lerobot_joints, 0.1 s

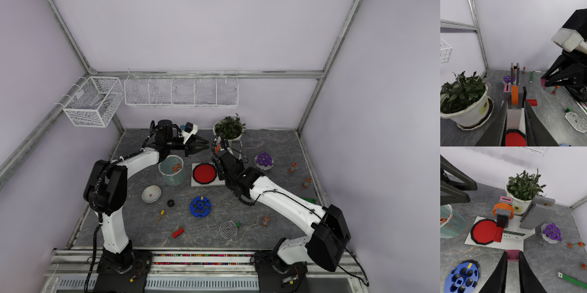R joints 46 79 65 -32 33 17, 329 -101 234, 81 5 -58, 17 -97 16, 19. L joints -19 112 79 18 67 14, 414 -3 252, 5 -99 -11, -100 -5 1, 24. Camera -132 -64 886, 64 0 -77, 0 -100 0
{"right_j1.pos": 46.1, "right_j2.pos": 79.1, "right_j3.pos": 65.1, "right_j4.pos": -31.7, "right_j5.pos": 32.9, "right_j6.pos": 16.8, "right_grip.pos": 21, "left_j1.pos": -18.9, "left_j2.pos": 111.9, "left_j3.pos": 79.0, "left_j4.pos": 17.7, "left_j5.pos": 66.6, "left_j6.pos": 13.6, "left_grip.pos": 26}

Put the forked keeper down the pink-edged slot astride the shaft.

{"right_j1.pos": 42.2, "right_j2.pos": 86.8, "right_j3.pos": 75.8, "right_j4.pos": -19.4, "right_j5.pos": 34.9, "right_j6.pos": 16.9, "right_grip.pos": 0, "left_j1.pos": -18.9, "left_j2.pos": 111.9, "left_j3.pos": 79.0, "left_j4.pos": 17.7, "left_j5.pos": 66.6, "left_j6.pos": 13.6, "left_grip.pos": 26}
